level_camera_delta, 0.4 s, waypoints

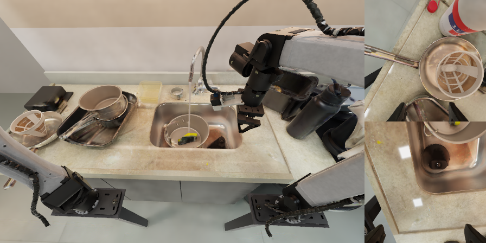R 189 390 316, -3 100 -1, 17 1 99, 89. L -603 344 304, -26 96 -8, -50 -7 86, 49. Camera 718, -2 78 62, 100 2 0

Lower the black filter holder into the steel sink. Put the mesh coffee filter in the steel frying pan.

done
